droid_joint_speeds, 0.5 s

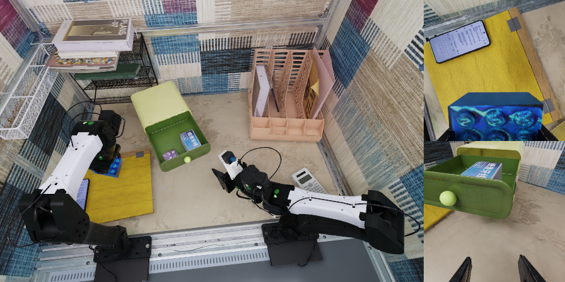R joints 59 51 18 14 20 6, 215 -70 173, 75 58 -32, 61 -79 1, 50. L joints -6 83 74 -75 -26 -79, 267 350 182, 11 42 -90, 96 -28 -1, 65. Camera -150 -21 901, 55 -3 -84, -10 -100 -2

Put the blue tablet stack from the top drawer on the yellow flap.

[0.00, 0.00, 0.00, 0.00, 0.00, 0.00, 0.44, 0.39, 0.08, -0.21, 0.19, 0.02, -0.07, 0.73]
